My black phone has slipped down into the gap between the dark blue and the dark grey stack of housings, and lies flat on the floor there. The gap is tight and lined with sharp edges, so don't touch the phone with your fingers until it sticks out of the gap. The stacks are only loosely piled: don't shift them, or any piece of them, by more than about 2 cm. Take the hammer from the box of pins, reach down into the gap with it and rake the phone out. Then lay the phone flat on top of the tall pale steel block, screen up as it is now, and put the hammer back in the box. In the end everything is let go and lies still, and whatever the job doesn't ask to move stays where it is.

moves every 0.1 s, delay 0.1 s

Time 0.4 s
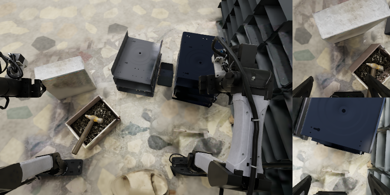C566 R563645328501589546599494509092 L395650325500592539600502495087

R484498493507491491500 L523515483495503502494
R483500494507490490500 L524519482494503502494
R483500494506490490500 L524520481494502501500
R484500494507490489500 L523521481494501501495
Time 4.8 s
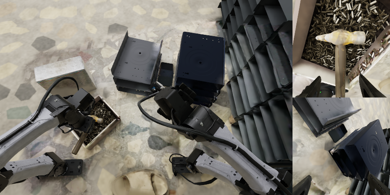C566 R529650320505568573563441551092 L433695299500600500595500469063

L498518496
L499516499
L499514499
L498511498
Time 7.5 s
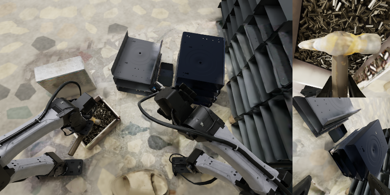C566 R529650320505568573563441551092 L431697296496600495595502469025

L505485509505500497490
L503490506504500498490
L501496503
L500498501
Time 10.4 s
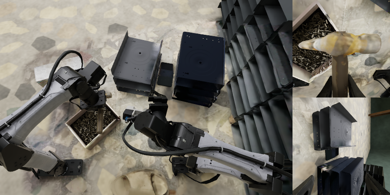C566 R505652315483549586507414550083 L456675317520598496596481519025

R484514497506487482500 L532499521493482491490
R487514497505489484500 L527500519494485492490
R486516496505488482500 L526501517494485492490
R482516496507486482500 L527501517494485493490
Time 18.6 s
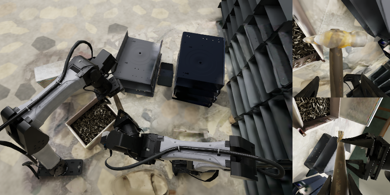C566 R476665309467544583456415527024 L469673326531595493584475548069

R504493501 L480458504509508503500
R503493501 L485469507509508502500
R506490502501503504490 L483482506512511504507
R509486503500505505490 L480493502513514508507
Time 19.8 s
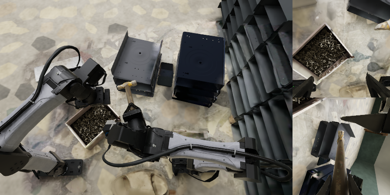C566 R489652312484547587484412545024 L451665318508598517600491503090

R526457517499524527490 L486503500508512510500
R525461520499524526490 L490503501505509508500
R523469526499524524490 L493503502503506506500
R521476530498523522490 L496502502502504504500
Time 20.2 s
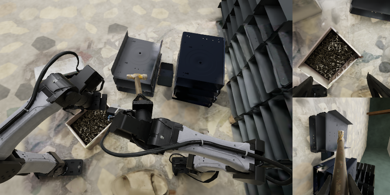C566 R498641317494548588516414548024 L448665317503597523600498494091

R517486534497522520490 L498502502501503503500
R515492536496521519490 L499501502500503503500
R514495538495520519490 L499501502500502502500
R513495539495519519490 L499501502500502502500
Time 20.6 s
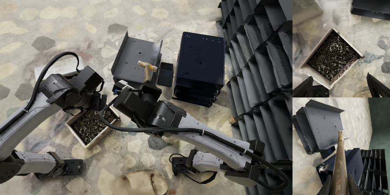C566 R504638330507551586542421544024 L447665317502597524600499493091

R513495539495518519490 L499501502500502502500
R512494539496518519490 L499501502500502502500
R512495538496518520490 L499501502500502502500
R511495539496518520490 L499501502500502502500
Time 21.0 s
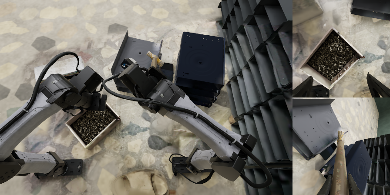C566 R510638343515558580564432537024 L447665317502597524600499493091

R511495539496519520490 L499501502
R511495539496519520490 L500501502
R511496539497519521490 L500501501
R510496539497519521490
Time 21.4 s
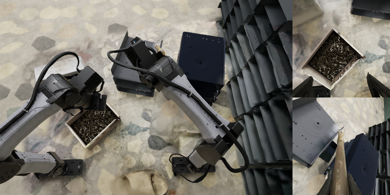C566 R515638356522565572581446524024 L447665317502597525600500491091

R510501539497518521490
R510507539498517520490
R507508529498513516490
R507515525498511514490
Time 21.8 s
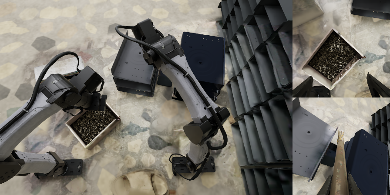C566 R520641369525572565591461509024 L447665317502597525600500491091

R507519525498510514490
R509523529499511514490
R506516522499508511490
R505517521499508511490
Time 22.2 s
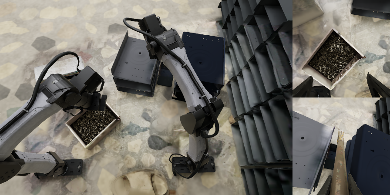C566 R524650377525576560595470499024 L447666317501597525600501491091

R505518523500508512490
R507522528500509513490
R507518522499507510490
R506520521498507509490
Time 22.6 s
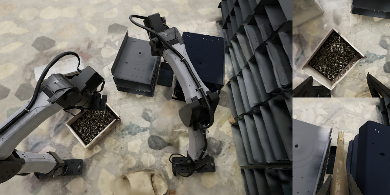C566 R527658384524579556597477490024 L447666317501597524600501491091

R505520524500507511490
R506521526500507511490
R505515520500506509490
R503514517500504507490
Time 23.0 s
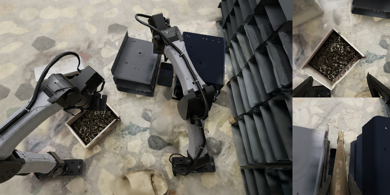C566 R530666391524582552597483483024 L447666317501597524600501491091

R500510515501502507490
R499508515502501506490
R500507514502500506490
R500506512501500505490
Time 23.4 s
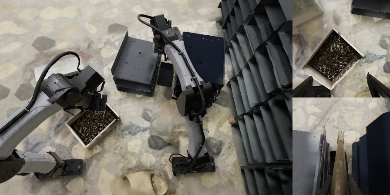C566 R531671394523582552597485480024 L447666317501597524600501491091

R500504508501500504490
R499505507500499503490
R499504507501499504490
R499506508500499503490
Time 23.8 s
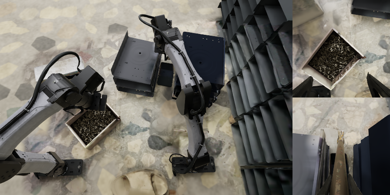C566 R531672396522582552597487480024 L447666317501597524600501491091

R500508507500499503490
R501510507
R500506505
R500505503
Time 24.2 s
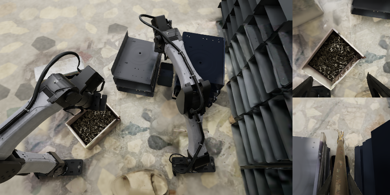C566 R531674398522582553597487479024 L447666317501597524600501491091

R500504502499499502490
R500504502499499502490
R500504502499499502490
R500503502
R500503502499499502490
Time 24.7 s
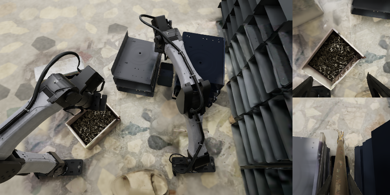C566 R531674398522582553597487479024 L447666317501597524600501491091

R499502502
hold
R499499501
R499498501
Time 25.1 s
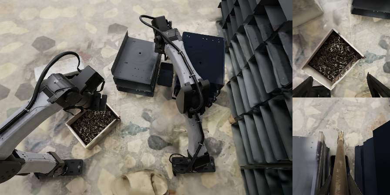C566 R531676398522582552597487479024 L447666317501597524600501491091

R499498501
R499498501
R499498501
R499498501
R499498501
R499498501
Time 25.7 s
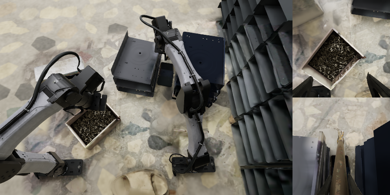C566 R531676398521583552597488479024 L447666317501597524600501491091

R499497501
R499497501
R499497501
R499497501
R499497501
R499497501
R500497501
R500497501
R501500501
R502502501
R503504500
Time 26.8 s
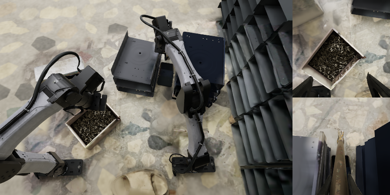C566 R531675399520582553597490479024 L447666317501597524600501491091

R504509496
R503509494
R502503495
R502502493
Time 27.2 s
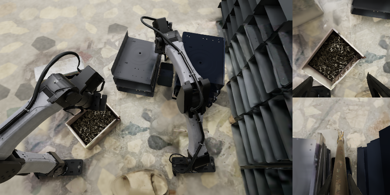C566 R532679400521582553597490479024 L447666317501597524600501491091

R502504492
R502504491
R502507491497498500490
R502510491497498500490
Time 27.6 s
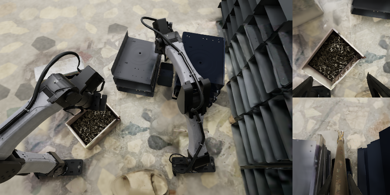C566 R532679400521581555597490478024 L447666317501597524600501491091

R502510491497498500490
R502513491496499500490
R501515490495499500490
R501515491495499500490
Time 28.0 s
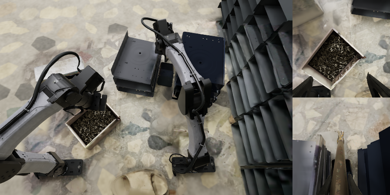C566 R532679401520580556597490478024 L447666317501597524600501491091

R500500500500500500490
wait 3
R500503500
R500506500
R500507500
R500510499
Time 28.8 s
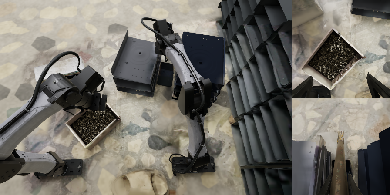C566 R532679401520580557597491478024 L447666317501597524600501491091

R501514498
R501514496
R501515495
R500500500500500500490
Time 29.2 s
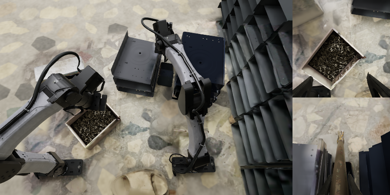C566 R532680403520578559597492478024 L447666317501597524600501491091

R500500500
hold
hold
hold
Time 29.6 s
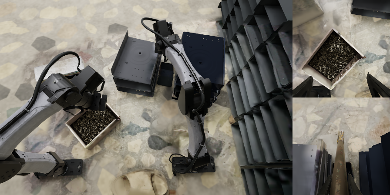C566 R532680403520578559597492478024 L447666317501597524600501491091

hold
R500503501
R500506501
R500507500
R500510500
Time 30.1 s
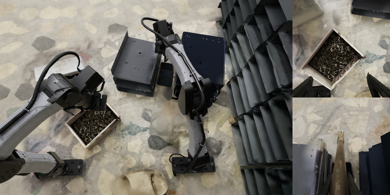C566 R531679403520578559597492478024 L447666317501597524600501491091

R500514498
R501515497
R501516496
R501518495
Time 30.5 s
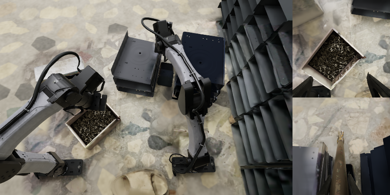C566 R531680404519577561597493477024 L447666317501597524600501491091

R502521494497500499490
R500500500500500500490
R500500500500500500490
hold
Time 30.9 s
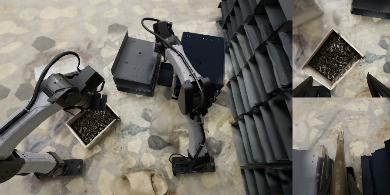C566 R531680405520576562597493477024 L447666317501597524600501491091

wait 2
R499500495499499500490
R499500489497499499490
R499498478494498498490
R498497468491498498490
R497497456490497497490
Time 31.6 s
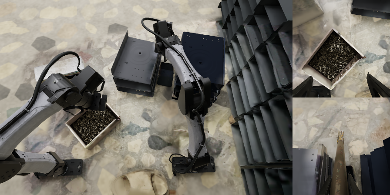C566 R532680403521578559597492477024 L447666317501597524600501491091

R495497451492497498490
R490498447494498499490
R487499445496498500490
R489499457
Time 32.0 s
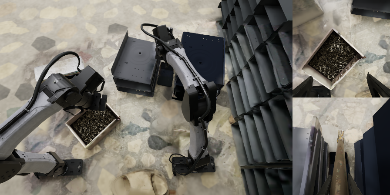C566 R531679389521581555597488480024 L447666317501597524600501491091

R490499457
R491500454
R493499459
R491499456
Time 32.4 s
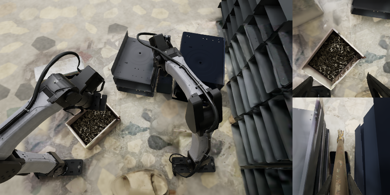C566 R528679378520581554597488481024 L447666317501597524600501491091

R492499454
R494499459
R494499458
R495500455
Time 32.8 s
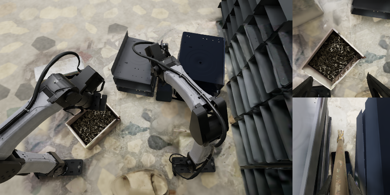C566 R525679367520582554598489482024 L447666317501597524600501491091

R498499460
R497499458
R497500456
R499500460
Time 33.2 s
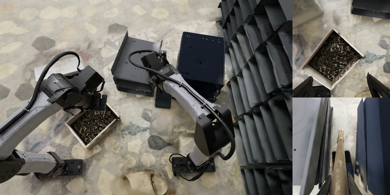C566 R522679356519582554598489482024 L447666317501597524600501491091

R499500459
R500500457501503498490
R502500462501503498490
R502500460502503498490
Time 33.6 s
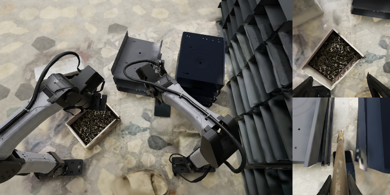C566 R519679344518583553598489483024 L447666317501597524600501491091

R502500459502504498490
R504500463502504498490
R503500463502504499490
R504501460503504498490
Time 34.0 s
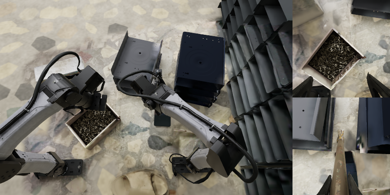C566 R516679333517583553598490483024 L447666317501597524600501491091

R507500468503504497490
R508501476503504498490
R509501483504504497490
R511489484504504497490
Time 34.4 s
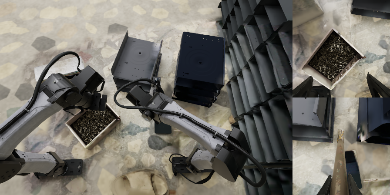C566 R514679325517583553598491483024 L447666317501597524600501491091

R512479486505503498490
R511465489506503501490 L505502500
R506451493509503504490 L509504500501500499500
R504446494510503505490 L513506500
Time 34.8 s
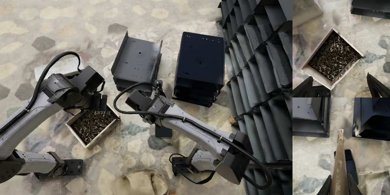C566 R516672320518584552598490481024 L448666317502597524599501489091

R506447493511503506490 L521510501502500497500
R508450493511503506490 L529515500503499496500
R510451494511504506490 L532519499502499496500
R512450495512504507490 L531524496501498497500
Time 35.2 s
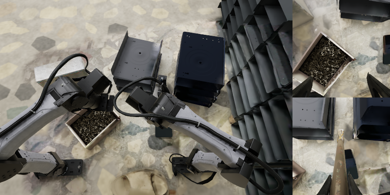C566 R515657317512582556598499480024 L459667318509595530599495486091

R513450496513504508490 L531528496501498498500
R514450496513504508490 L531528495501498498500
R518451496513504509490 L531528495501497498500
R521452496513505509490 L531528496501497498500
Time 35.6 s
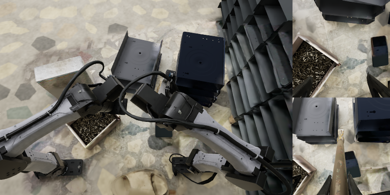C566 R517643315504578562597513479024 L472672317516593533598489484091

R523453495512505509490 L530528496501497498500
R531459496512505509490 L529529496501498499500
R537465497512505509490 L530529496502498498500
R541470496511504508490 L529528496502498498500
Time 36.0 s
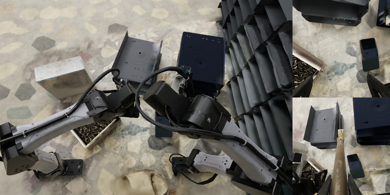C566 R524630313496572569593527477024 L486677316523590537597483482091

R540477496510502505490 L529529496502498499500
R537486496507500503490 L529530497502498499500
R533494496505499501490 L529528498502498499500
R523502496502497498490 L530526499502498498500
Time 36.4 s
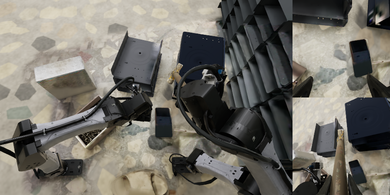C566 R538621312493562578588541475024 L497685315526588539596480480091

R513507497500495497490 L532524500503498496500
R504508499499494498490 L529518501503498496500
R499509499498495497490 L527520501503498497500
R496508499498495498490 L525520503503497497500
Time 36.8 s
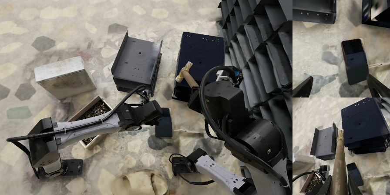C566 R542621311493561579588541476024 L507693314529586541595478478091

R496508499498496498490 L520519503502498497500
R497507500499497498490 L514519503
R499507500 L512517503
R499507500 L509517502
